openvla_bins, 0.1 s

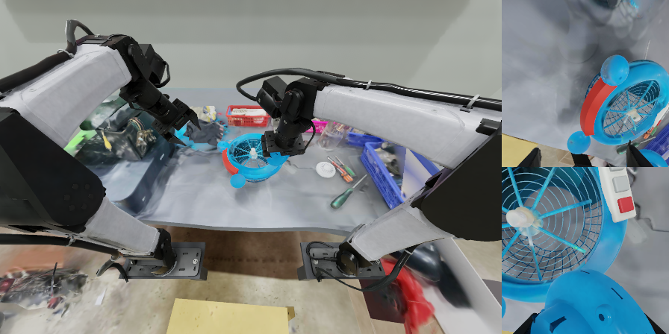R 86 -39 523, -4 36 93, 99 -9 8, 70. L -185 -98 505, 32 39 86, 65 -75 10, 61. Camera 564, 1 -61 -79

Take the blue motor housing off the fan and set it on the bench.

134 134 127 127 129 128 163 132 129 131 123 128 119 167
